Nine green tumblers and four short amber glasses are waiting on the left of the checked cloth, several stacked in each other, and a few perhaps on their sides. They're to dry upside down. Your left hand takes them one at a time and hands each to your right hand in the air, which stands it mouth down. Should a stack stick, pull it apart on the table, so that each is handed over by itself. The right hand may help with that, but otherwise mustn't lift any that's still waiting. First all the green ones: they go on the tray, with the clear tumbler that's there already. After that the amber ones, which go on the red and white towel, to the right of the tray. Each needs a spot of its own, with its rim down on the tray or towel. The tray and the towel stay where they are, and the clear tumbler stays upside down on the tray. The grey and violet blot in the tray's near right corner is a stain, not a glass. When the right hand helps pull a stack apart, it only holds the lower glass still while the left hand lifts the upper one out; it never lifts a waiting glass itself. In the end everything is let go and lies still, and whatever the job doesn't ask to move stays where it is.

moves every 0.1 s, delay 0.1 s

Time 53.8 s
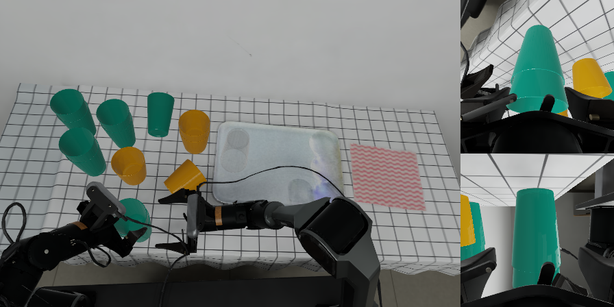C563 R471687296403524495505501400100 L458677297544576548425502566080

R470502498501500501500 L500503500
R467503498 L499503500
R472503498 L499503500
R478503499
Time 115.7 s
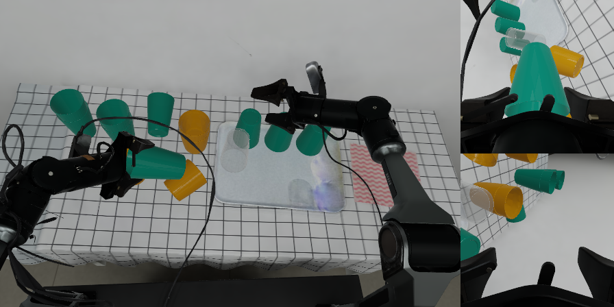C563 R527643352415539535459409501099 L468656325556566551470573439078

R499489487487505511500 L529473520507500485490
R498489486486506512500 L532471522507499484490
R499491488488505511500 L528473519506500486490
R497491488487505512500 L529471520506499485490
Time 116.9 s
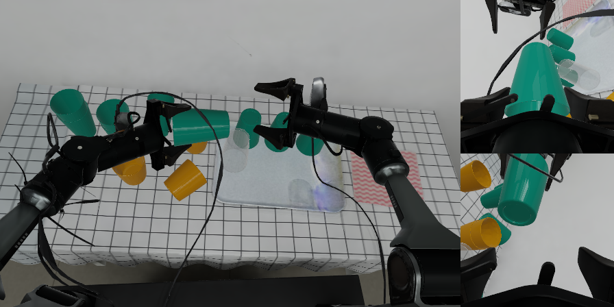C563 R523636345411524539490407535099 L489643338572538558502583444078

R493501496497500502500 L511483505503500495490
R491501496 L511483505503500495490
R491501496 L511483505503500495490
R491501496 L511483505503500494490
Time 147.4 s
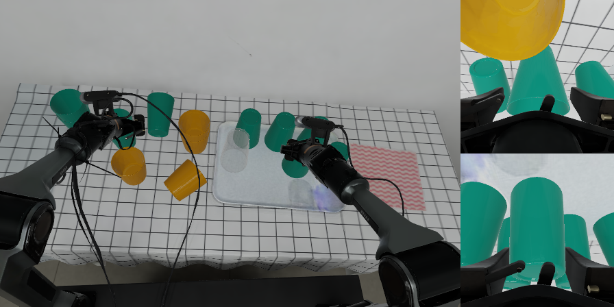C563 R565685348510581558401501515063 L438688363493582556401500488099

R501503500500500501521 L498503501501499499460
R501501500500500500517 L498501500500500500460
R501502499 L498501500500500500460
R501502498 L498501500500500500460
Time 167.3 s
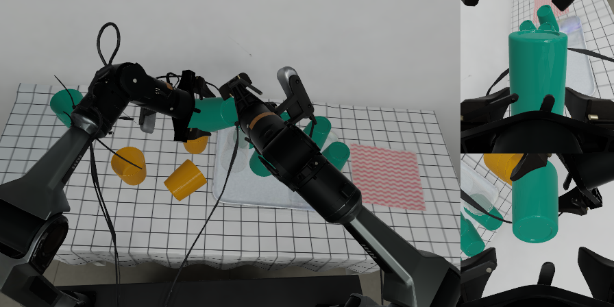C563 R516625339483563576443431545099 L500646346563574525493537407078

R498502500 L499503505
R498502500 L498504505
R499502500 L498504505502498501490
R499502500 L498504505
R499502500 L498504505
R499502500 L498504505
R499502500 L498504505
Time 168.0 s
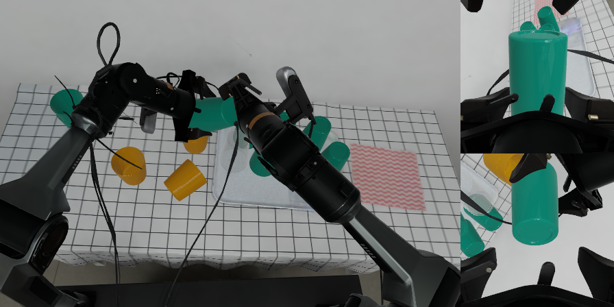C563 R516625339483563576443431544099 L500646346563574525494537407078

R499502500 L498503504
R499502500 L498503503
R499502500 L498504503
R499502500 L498504503
L498504503
L498503503
L498503503
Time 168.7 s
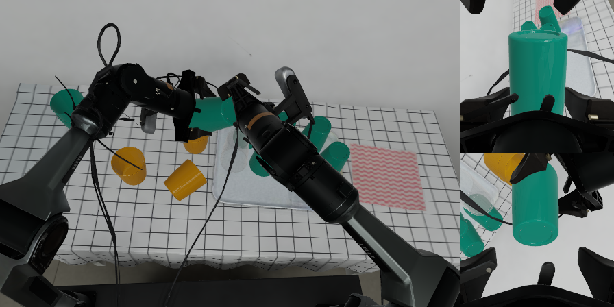C563 R516626339483563576442432544099 L500646347563573526494537407078

L498502503
L498502503
L498503502
L498502502
L498502502
L498502502
L498502502
L498502503
L499502502
L499502501
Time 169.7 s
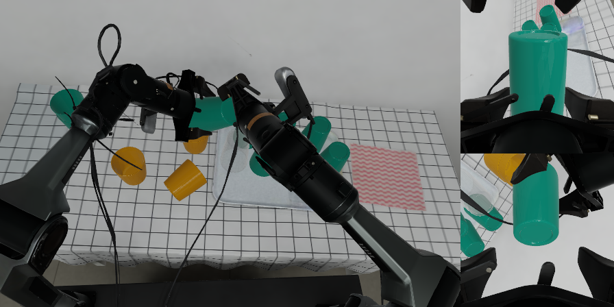C563 R516626339483563576442432544099 L500646347563573526495538408078

L499502501
L499502501
L499501501
hold
R493507503 L499502501
R486515506500501500500 L499501501
R482520508501502500494
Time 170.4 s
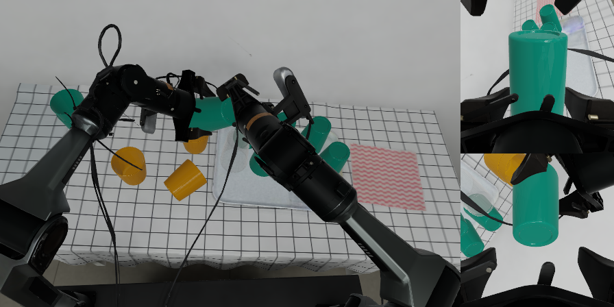C563 R514627339484563576441432544099 L500647347563573526495538408078

R482521509501502500494
R487514507501501501490
R491509506500501502493
R495503503500501502460
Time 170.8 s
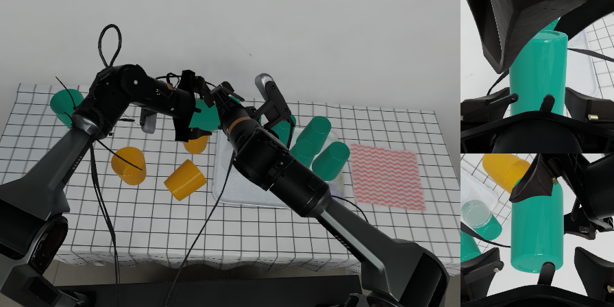C563 R509634342485563576440433544088 L500647347562574526494538408078

R498500502500501502460
R500498501500501502460
R500498500500501502460
R500497500500501502460
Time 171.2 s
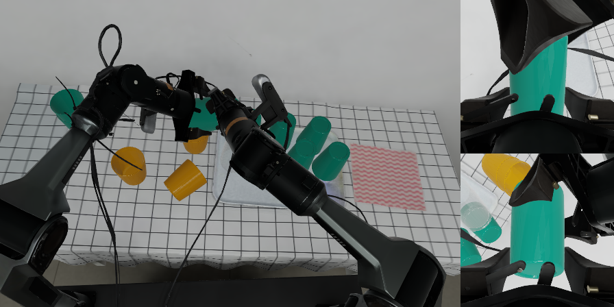C563 R509635342485563576440433544063 L500647347562574527494538408078

R500497501500501502460
R500498501
R500497500
R500497500 L500500500500500500523
R500498500 L500501500500500500523
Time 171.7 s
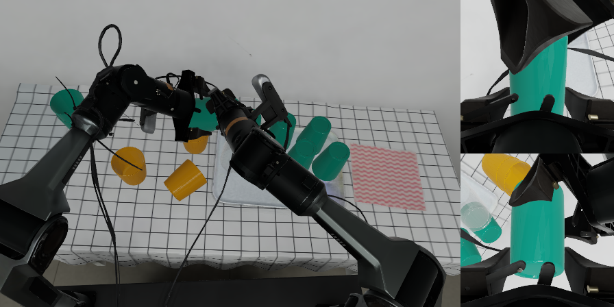C563 R509635342485563576440433544063 L500647347562574527494538408079

R500497500 L500501500500500500519
R500497500
R500497500
R500497500
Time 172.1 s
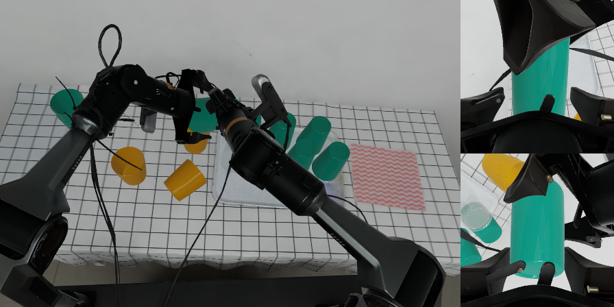C563 R508635342485563576440433544063 L500647348562573527495539408099

R500497500
R505491498 L493510503
R509486496 L486519508
R516483493501498498490 L477523511503504506500
R522480490501496496490 L471523514506506512500
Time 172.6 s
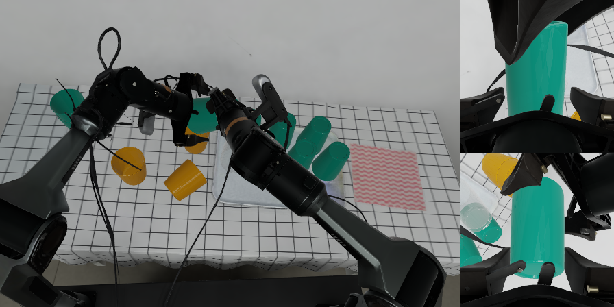C563 R509634341484563576440433544063 L496651348561574527493538408099

R532485489499494493490 L465521513508509516500
R540494489497493489490 L459522511508511519500
R532499492497495491490 L469518507505508515500
R533504491497495490490 L467516504504508515500
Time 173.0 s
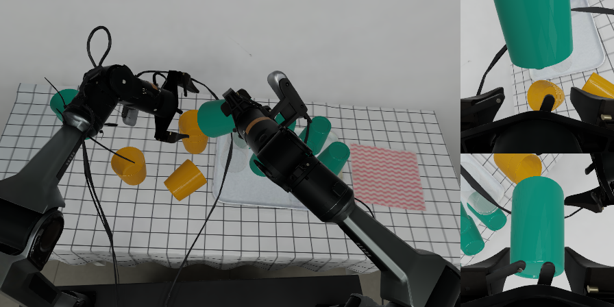C563 R518630338484566574431439540063 L485655353551580531479547414099

R537508491497494489490 L462515503504509516500
R533506492497495491490 L468513502503508514500
R535507492497495491490 L463510502504509515500
R537508491497494490490 L459507502505509516500
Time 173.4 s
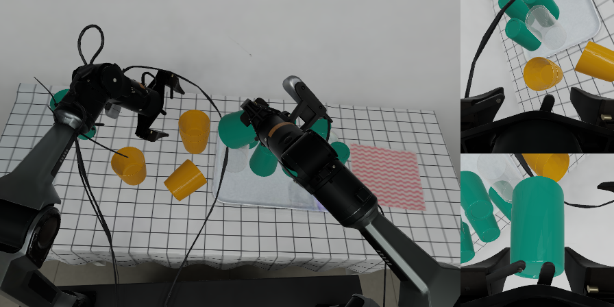C563 R527633336487570571424448538063 L476658355543585532467547418099

R533507492497495491490 L465505501504508514500
R533508491498494491490 L462504501504508515500
R536510490498494490490 L459503502505509516500
R531509491498495491490 L465503501504509514500
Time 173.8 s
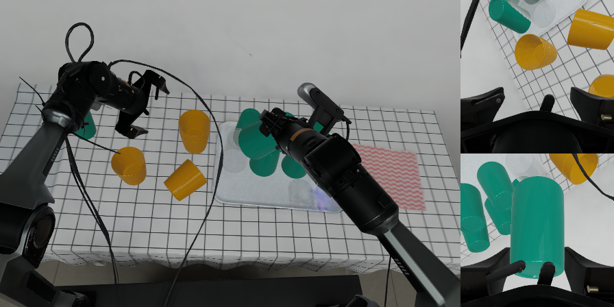C563 R540638333492575566415460534063 L464659357532588535451547426099

R531509492499494491490 L461502502504509515500
R534511492499493491490 L458501502505509516500
R529509493499494492490 L464501501504508514500
R529509493499494492490 L462500502505508515500
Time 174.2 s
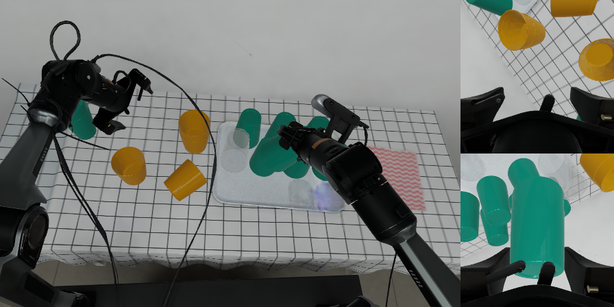C563 R550643330496578563409471530063 L452659358522590538438543434099

R532510492499493491490 L459499505506509516500
R528509493500494492490 L464499506505508514500
R529511493499494491490 L461497507506508515500
R531513493499493490490 L458497508507509517500
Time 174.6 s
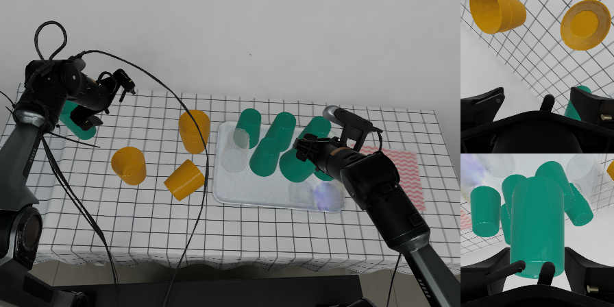C563 R560648328500580560405482525063 L441659360512590541427537443099

R526510494500494492490 L465497507506508514500
R526512494500493492490 L463497508506508515500
R527515495499493491490 L459496508507508517500
R522512496500494493490 L466497507506507515500
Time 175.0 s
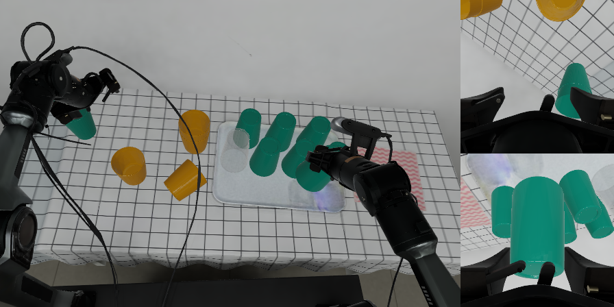C563 R570654325505582558402493518063 L429658362503588547417528452099

R516514498500493494490 L463497508506507516500
R512516499500492495490 L460497509507508518500
R508512500500494497490 L468497508506507514500
R504512501501496499490 L469498508506508515500
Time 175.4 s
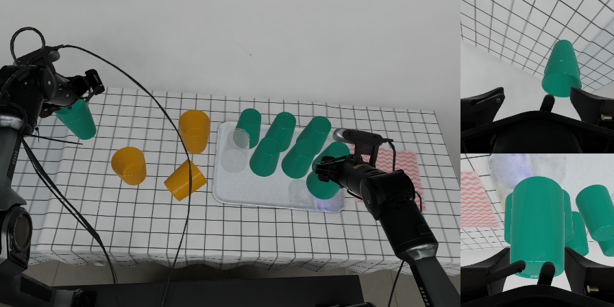C563 R575660324506583556400501510063 L418658365493584554410517461099

R501512503 L472499508506508515500
R500511503 L475500507505508514500
R500512503 L481504507504507512500
R501513503 L486508506504506511500
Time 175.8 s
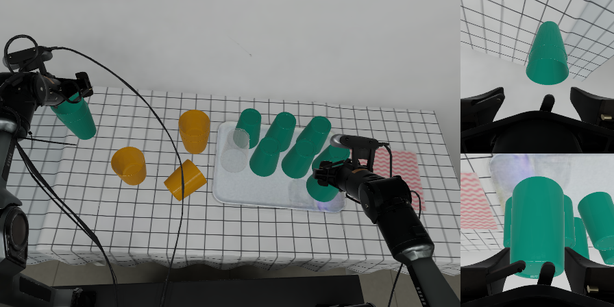C563 R575664324505582557400501508063 L412658367487580559405508469099

R501511503 L490508505503505508500
R501508503 L492508504502503505500
R501505503 L494507504501502503500
R502504502 L495508504
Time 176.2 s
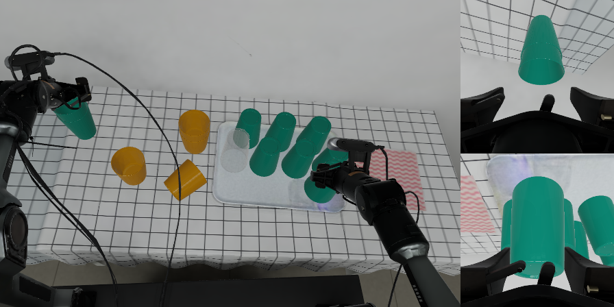C563 R575667325505582557400501507063 L409661368485577562403502474099

R502503502 L496510503
R502504502 L496512503
R502504502 L495513503
R503502502 L495510503
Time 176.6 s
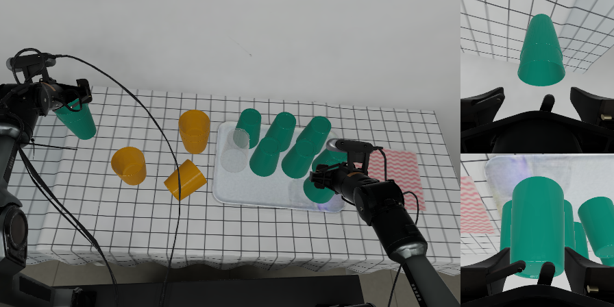C563 R575669325505582557400501507063 L409663369485576563403502475099

R502501502 L496507502
R502500502 L496506502
R502500502 L496505502
R502500502 L496505502
R502500501 L496505502
R502500501 L496505502
R502500501 L496505502
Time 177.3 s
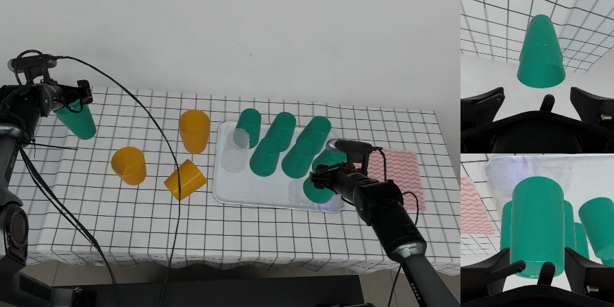C563 R575669325505582557400501507063 L409664369485576563403502475099

R502500502 L496504501
R502499502 L497503501
R502500501 L497503501
L497503501
L497503501
L497503501
L497503501
L497503501
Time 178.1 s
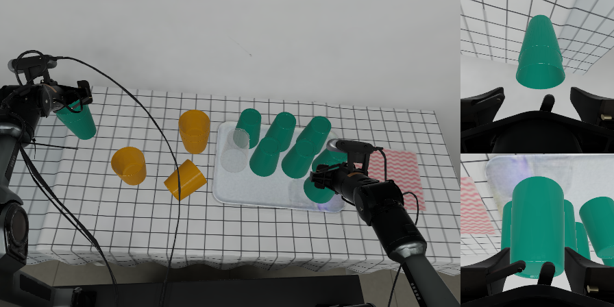C563 R575669325505582557400501508063 L409664369485577563403502475099

L498502501
hold
hold
hold
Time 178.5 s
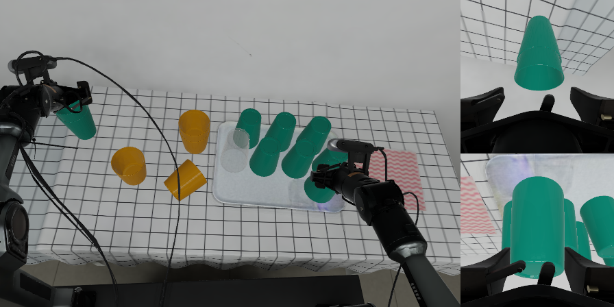C563 R575669325505582557400501508063 L408665369485577562403501474099

hold
R500512502 L499507502
R500524504 L499515503
R501532505501500499490 L499522504
R502534506 L499526504
R502527506 L499522504
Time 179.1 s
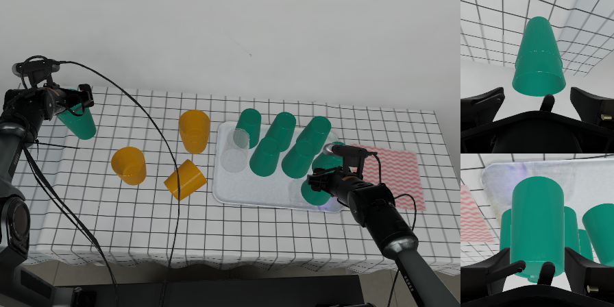C563 R575677326505582557400500509063 L408670370484577562403500475099

R501522505 L500517503
R500514504 L500511502
R500509503 L500508501
R500504502501499500522 L501505500501499499460
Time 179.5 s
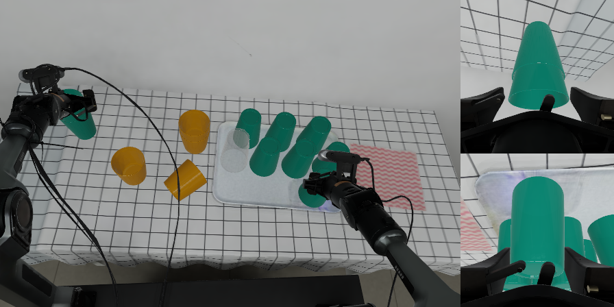C563 R576685327506581558400501509063 L408675371484577562403500476099

R500502500500499500522 L501503500501499499460
R501502499499499499517 L501502499500499499460
R500503498 L501501499500499499460
R501503498 L501501499500499499460
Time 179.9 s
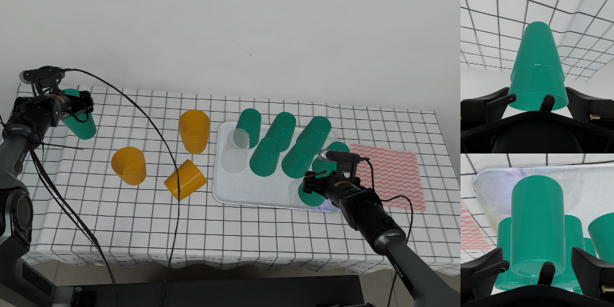C563 R576685328505581559400500509083 L408676371484576563403500475080

R500502498 L501502499500499499460
R500502498
R501491497 L501492499
R502480496 L501483499
